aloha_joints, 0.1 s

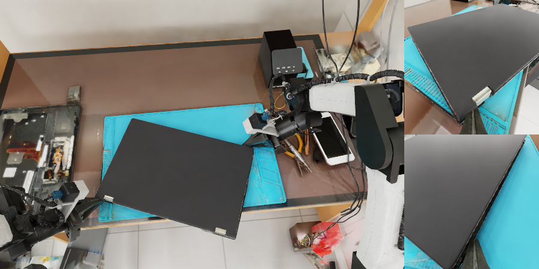R joints 8 129 79 -46 -58 -99, 345 -116 22, -18 83 -52, 98 22 1, 0. L joints 29 86 11 -5 65 77, 205 251 31, 51 -75 -41, -82 -57 1, 0. Camera -3 13 718, 49 -2 -87, -4 -100 0
[0.509, 1.496, 0.194, -0.084, 1.133, 1.352, 0.00, 0.140, 2.259, 1.372, -0.804, -1.017, -1.721, 0.00]

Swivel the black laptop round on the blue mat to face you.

[0.485, 1.522, 0.255, -0.027, 1.138, 1.286, 0.00, 0.146, 2.196, 1.276, -0.786, -1.020, -1.716, 0.00]
